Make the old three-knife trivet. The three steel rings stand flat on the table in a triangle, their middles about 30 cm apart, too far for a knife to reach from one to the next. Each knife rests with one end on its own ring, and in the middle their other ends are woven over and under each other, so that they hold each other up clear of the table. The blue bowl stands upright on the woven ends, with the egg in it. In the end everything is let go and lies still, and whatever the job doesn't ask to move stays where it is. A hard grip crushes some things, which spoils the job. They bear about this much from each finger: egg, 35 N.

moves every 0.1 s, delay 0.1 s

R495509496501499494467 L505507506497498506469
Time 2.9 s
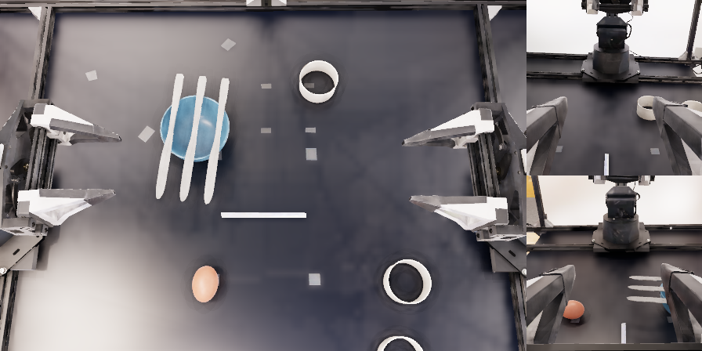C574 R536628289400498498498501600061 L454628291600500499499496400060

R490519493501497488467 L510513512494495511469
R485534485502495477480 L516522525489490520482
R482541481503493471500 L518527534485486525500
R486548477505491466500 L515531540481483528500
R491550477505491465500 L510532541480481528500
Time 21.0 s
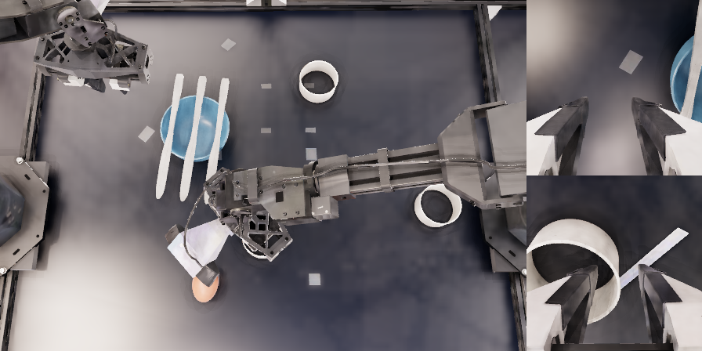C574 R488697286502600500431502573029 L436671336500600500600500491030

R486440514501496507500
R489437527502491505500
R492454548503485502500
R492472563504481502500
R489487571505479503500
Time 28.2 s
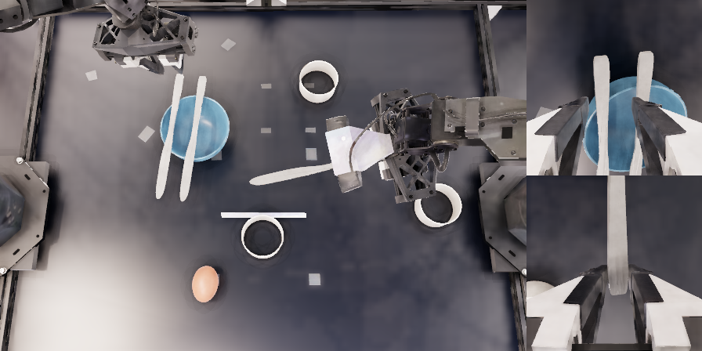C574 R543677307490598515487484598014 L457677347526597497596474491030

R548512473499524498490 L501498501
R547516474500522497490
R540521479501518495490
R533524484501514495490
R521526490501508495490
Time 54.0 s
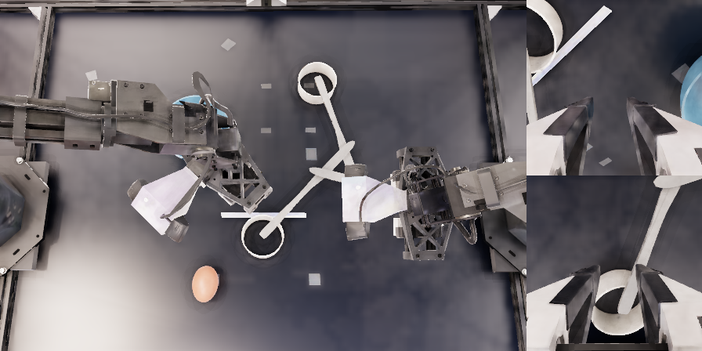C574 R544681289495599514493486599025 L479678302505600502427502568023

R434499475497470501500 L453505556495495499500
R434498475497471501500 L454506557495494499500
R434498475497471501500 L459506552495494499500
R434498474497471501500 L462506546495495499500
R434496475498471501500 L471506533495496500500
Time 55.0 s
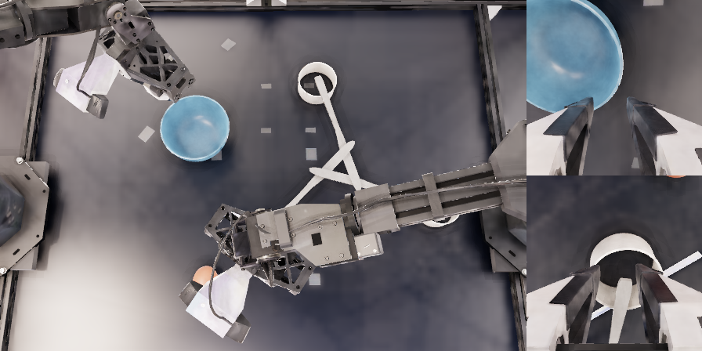C574 R485685270494600501412494548025 L455677336512599494422513561023

R447491475499473501500 L496507496
R458489478500476500500 L497506496
R479488484500482497500 L497506497
R494487488500486494500 L498504498
R500486491500492496500 L499504499
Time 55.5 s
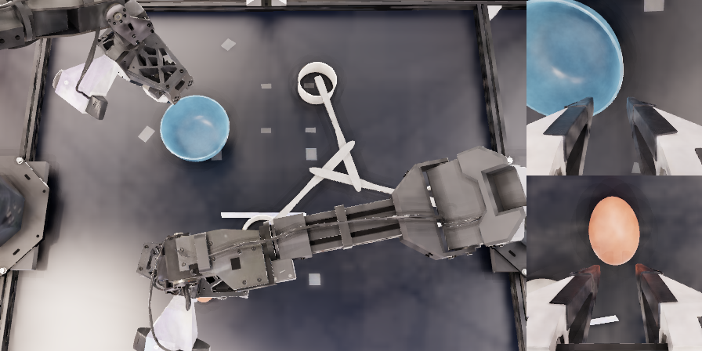C574 R470687264501600500401501516025 L454678335511599492422513561023

R500485493499497500500 L499503499
R498485494499499503500
R497485494499499503500
R498485494499499503500
R498485493498499503500
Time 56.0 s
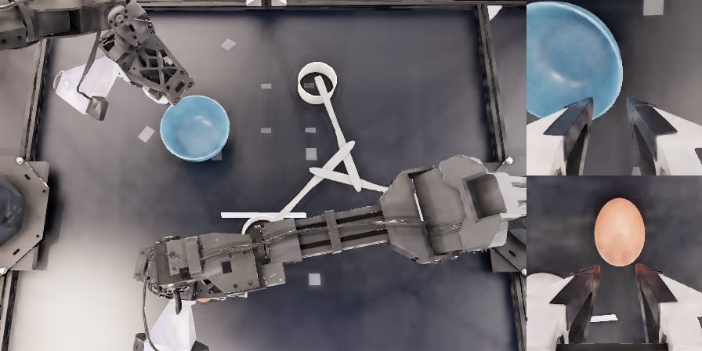C574 R471686263504600501401504514025 L454679335511599492421513560023

R498488495499499503500
R498488497
R498488498
R499491499
R499495500
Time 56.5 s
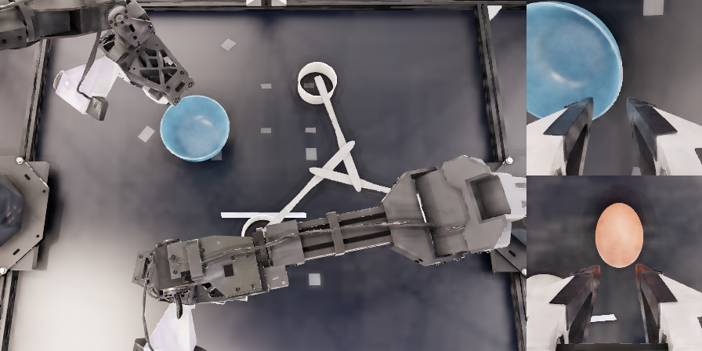C574 R470684262502600500401502513025 L454679335511599492421513560023

hold
hold
hold
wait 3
R504513501500500498535 L497512498499500502507
R509527502501499495535 L494525496498500504507
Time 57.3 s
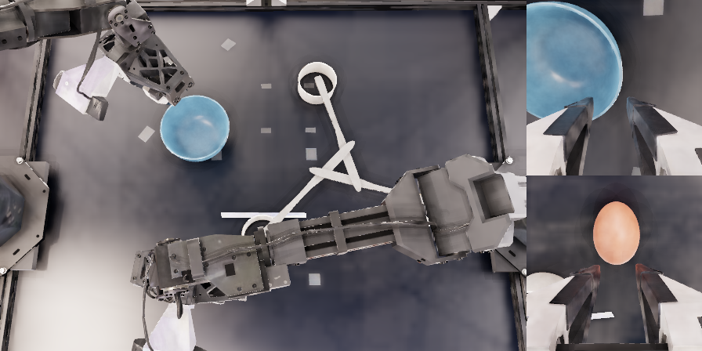C574 R470684262501600500401501513032 L454679335510599491421513560024

R506533501500499496522 L496529497
R501532500500500499500 L500526500500500500500
R499530500 L502520501
R499529500 L503516502501500498500
R499525500500500499500 L504511502502500498500
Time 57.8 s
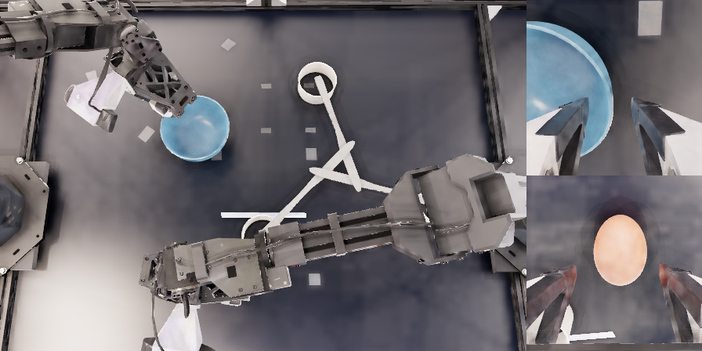C574 R470692262501600499401501512059 L453691334508599490421512560030

R500524501500500499500 L504508503502500498500
R501520501 L503504503
R502516501 L502503500
R503515501
R503514502
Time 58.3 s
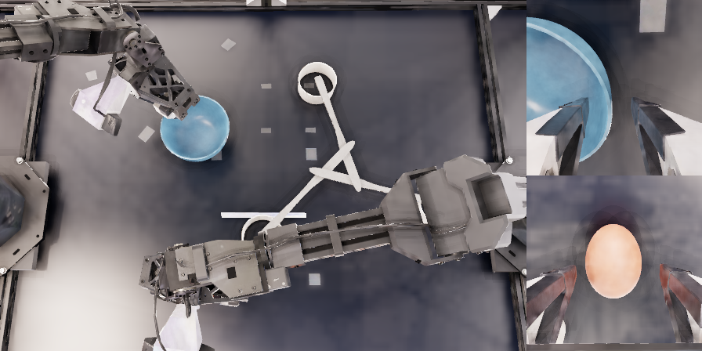C574 R470694262499600499401499512059 L454693335510599492421513560030

R503515502
R503514501
R502511501
R501506501
R501503501
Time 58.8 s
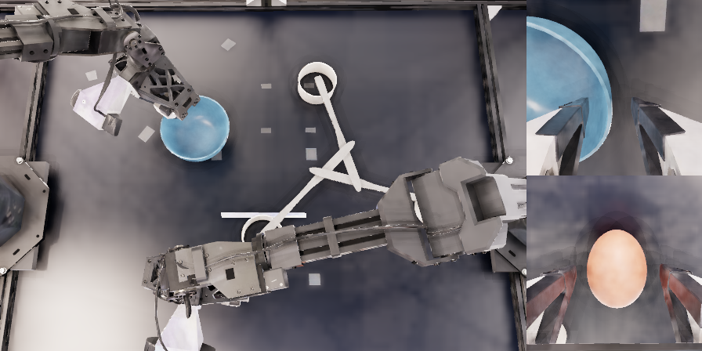C574 R470697262501600499401501512059 L454693335510599492421513560030

hold
hold
hold
L500499500500500500470
L500499500500500500470
L500499500500500500484
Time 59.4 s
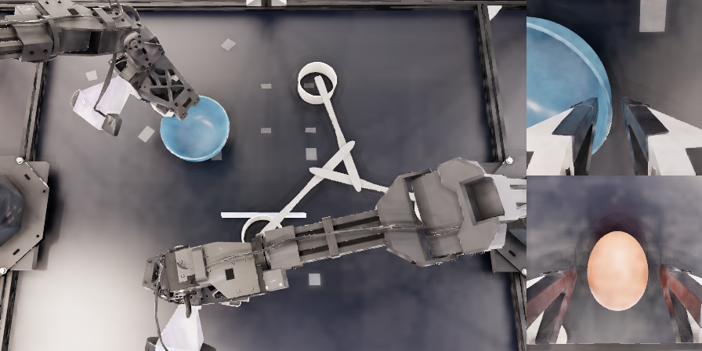C574 R470698262501600500401501512059 L454693335510599492421513560005

L499500500500500500495
L500500500500500500495
L500500500500500500495
L503492503501500498495
L506485505502499497495
L511468507503499495495
L517453509504499494495
L528443504503499495496
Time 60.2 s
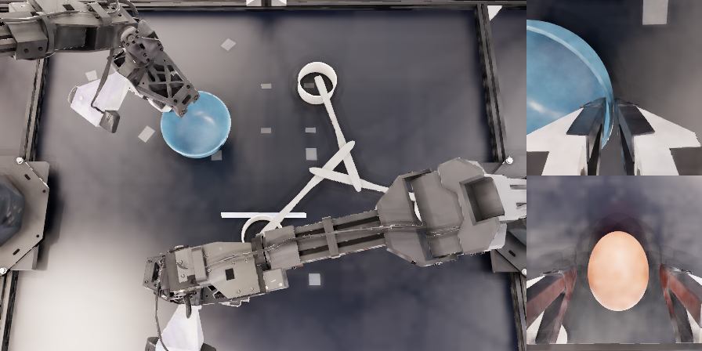C574 R470698262501600500401501512059 L455688336512599493421514560005

L537440498502499497496
L550453488500500499496
L558467483499501500496
L564483480
L568491481
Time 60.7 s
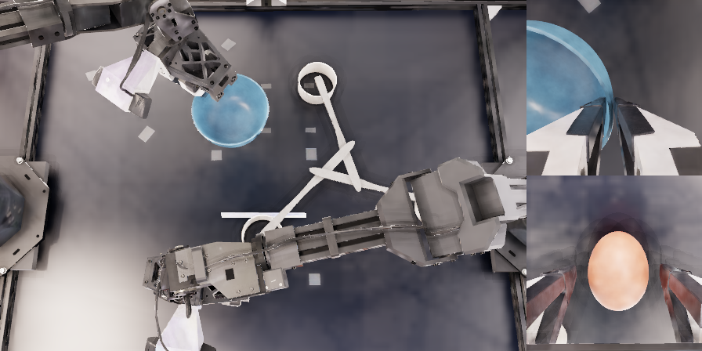C574 R470698262501600500401501512059 L473670332512599493421514560005

L571495481
L572494482
L568496482
L564497481500499497496
L551501483500499498496
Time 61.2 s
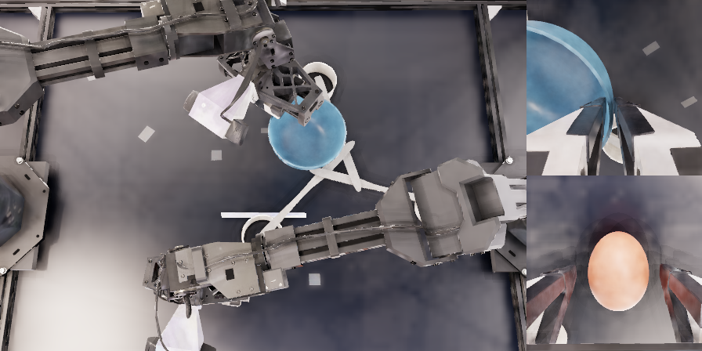C574 R470698262501600500401501512059 L505672323511599493421513560005

L539503485499499500496
L524505489
L514505493500499500496
L508503498
L507499500
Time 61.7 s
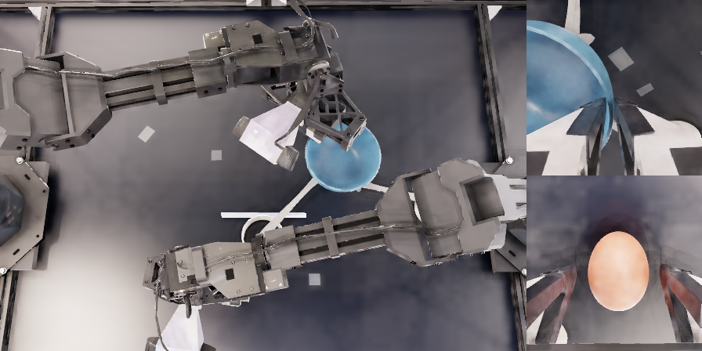C574 R470698262501600500401501512059 L514679317507599492421510560005

L506494501500499496496
L506491501501499496496
L505491500500499497496
L503491500
L503490500
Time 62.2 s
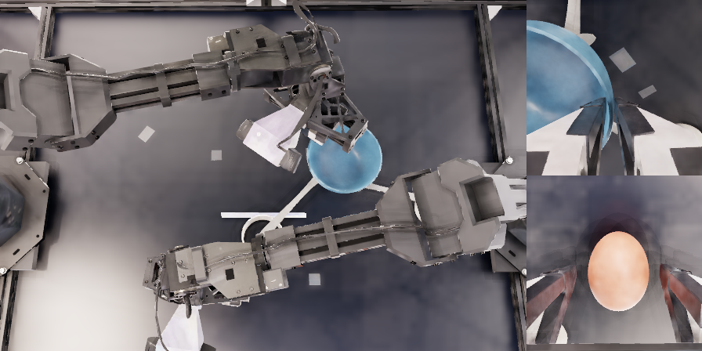C574 R470698262501600500401501512059 L515680317508599492421511560005

L504490500500499497496
L503490500
L503491501
L502491500
L502492501
L502493501
L501496501
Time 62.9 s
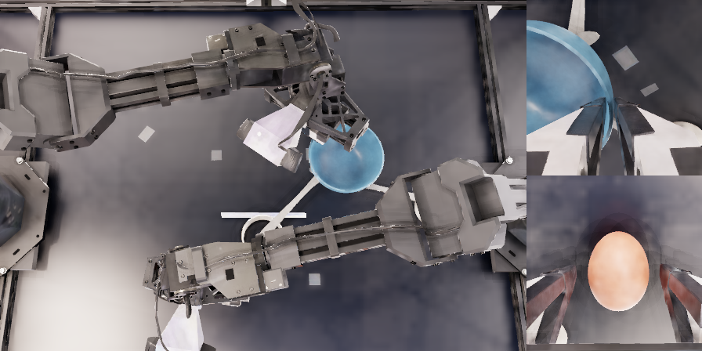C574 R470698262501600500401501512059 L515679317509599492421512560005

hold
hold
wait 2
L497503497
L494507496
L495510497500500500496
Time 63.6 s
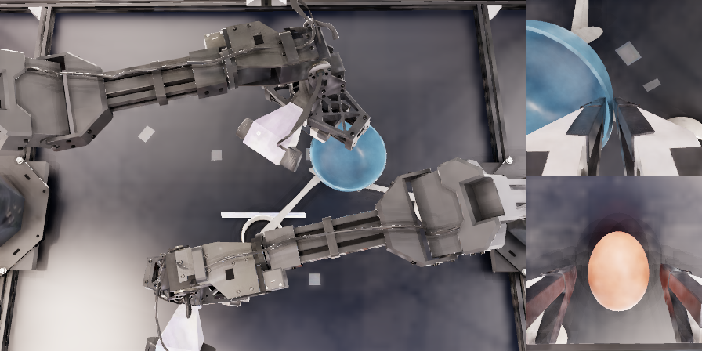C574 R470698262501600500401501512059 L515678317511599492421514560005

L498513498500500500496
L500510499
L499507499500501500496
L498507498
L497507498
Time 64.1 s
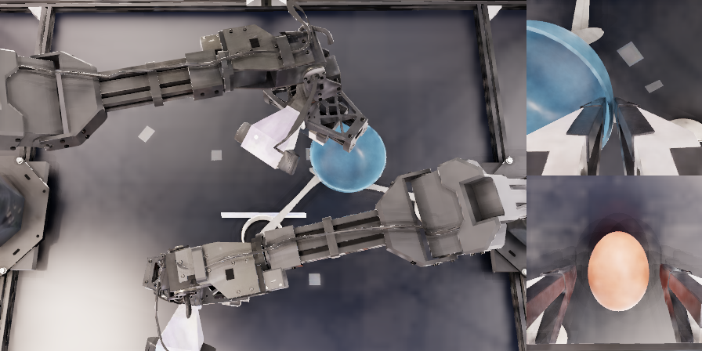C574 R470698262501600500401501512059 L516679317513599493421515559005

L497506498
L497505498
L498504499
L498503499
L498503500
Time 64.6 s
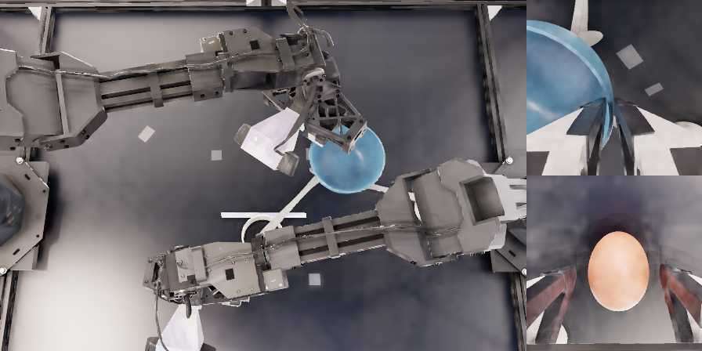C574 R470698262501600500401501512059 L516680317513599492421515560005

L499502501
hold
hold
hold
R500500500500500500475 L501500500500500500526
R500500500500500500475 L501500500500500500526
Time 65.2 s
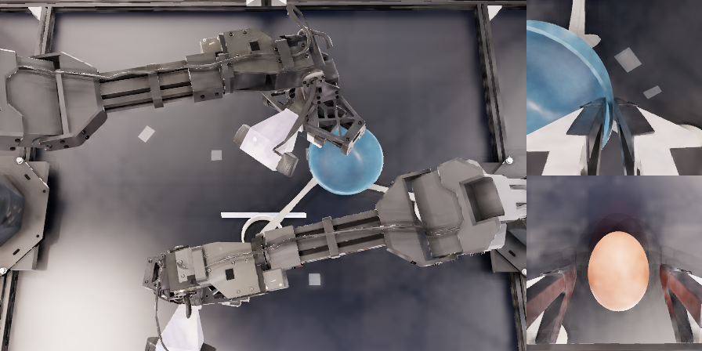C574 R470698262501600500401501512049 L515681317512599492421514560011

R500500500500500500486 L500501500500500500518
R500500500500500500493
R500500500500500500493
R500500500500500500493
hold
L497484499
L495466499
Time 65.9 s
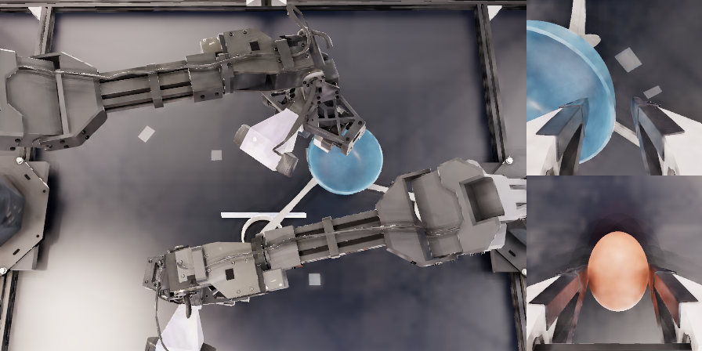C574 R470698262501600500401501512042 L515680317512599492421514560029

L467461492500500502500
L439465486500500505500
R497493500500500502490 L425482483501499506500
R494486499500500503490 L423498482501500506500
R494469499499500504504 L427508483502499504500
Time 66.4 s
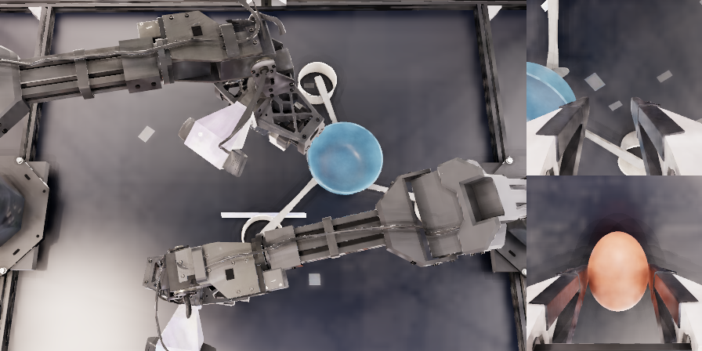C574 R470698262501600500401501512042 L495668312507599492421510560029

R495452500499500505500 L429509485502499503500
R505433505499500503490 L431511485502499503500
R515419510500500502490 L431511485502499503500
R532424521500500500504 L431512485502499504500
R545434530500500498500 L430512485502499504500
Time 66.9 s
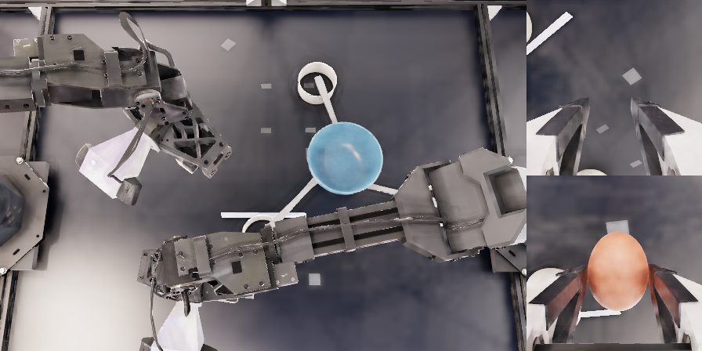C574 R475676264502600500401502512042 L462668305506600496421507561029

R555456540501501497490 L431513486502499504500
R560474545501501497490 L433513486502499504500
R558488546500501499504 L440514488502499505500
R554495546 L446514489502500506500
R551498546500501502490 L460513493501499507500
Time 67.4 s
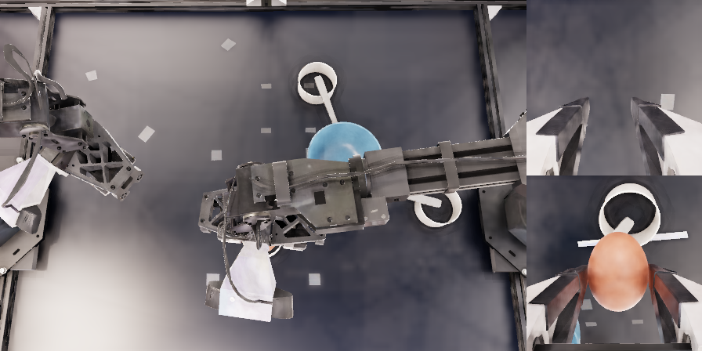C574 R500665282506600500401506512042 L436669299506600500421505561029

R551500544 L472512495501499508500
R552504544500500501504 L484511498500499507500
R553509543500500499500 L491511499500500506500
R549520541499500498490 L494510500500500505500
R544530539 L495510500500499505500
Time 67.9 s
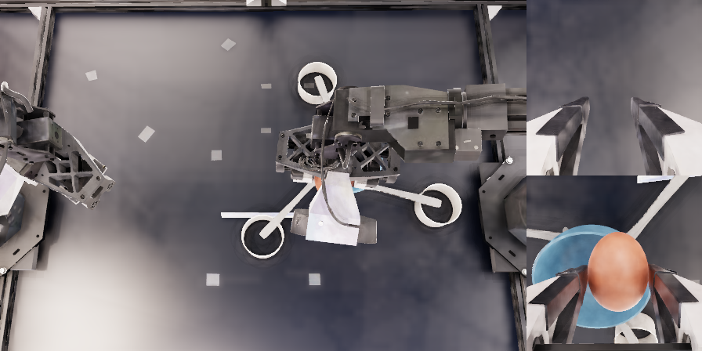C574 R520666299504600499401504512042 L430669297504600501421503561029

R527536526499501499504 L496510500500499506500
R511539516 L496510500500499506500
R500534505500500501490 L497508500500500504500
R496530502 L498504500
R496522502500500501504 L499502500
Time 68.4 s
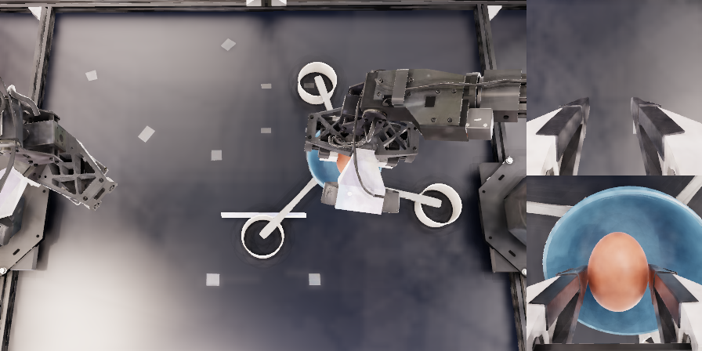C574 R527680308502600499401502513042 L429671297500600501420500561029

R496517502501500501500
R498513501500499500490
R500509500
R502507500500500498504
R503507500
